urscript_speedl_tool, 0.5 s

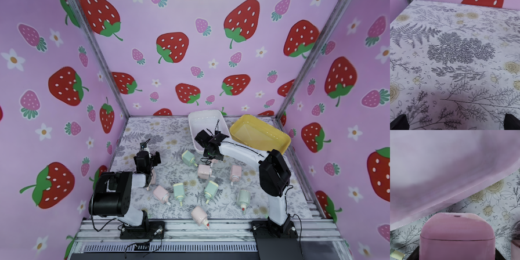R 106 778 473, 15 89 43, 96 -2 -28, 56. L -281 819 490, -17 50 85, 98 0 20, 90. Camera 889, 0 77 64, 100 1 0

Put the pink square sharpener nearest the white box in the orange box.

speedl(in_tool([0.098, 0.101, -0.011, -0.08, 0.00, 0.14]), a=5) # right
rq_move(130) # right
speedl(in_tool([0.000, 0.000, 0.000, 0.00, 0.00, 0.00]), a=5) # left
rq_move(0) # left
